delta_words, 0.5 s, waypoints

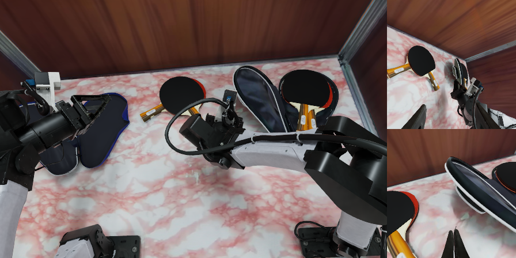R 48 626 364, 25 41 88, 96 4 -29, 0. L -251 445 290, 61 35 71, 60 -79 -12, 57. Camera 729, -8 89 44, 100 9 0

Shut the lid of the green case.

R right 57 up 15 away 33 tipnear 4 cw 1 tipright 3 L right 0 tipaway 0 close 1
